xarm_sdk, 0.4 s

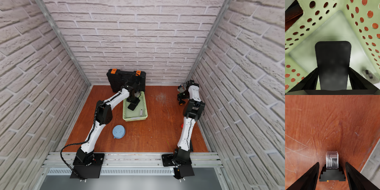R 518 -470 32, 19 6 -98, 27 -96 -1, 59. L 453 16 48, 16 -10 -98, -48 -88 1, 70. Camera -48 -61 800, 63 0 -78, 0 -100 1
right.set_servo_cartesian([517.7, -470.2, 32.3, -179.4, -11.5, 15.4])
right.set_gripper_position(552)
left.set_servo_cartesian([453.5, 15.6, 47.8, 179.6, -11.0, -28.8])
left.set_gripper_position(647)

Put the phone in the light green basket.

right.set_servo_cartesian([519.4, -471.3, 18.2, -179.2, -10.9, 14.9])
right.set_gripper_position(541)
left.set_servo_cartesian([451.1, 17.2, 26.6, 179.7, -9.1, -28.9])
left.set_gripper_position(266)
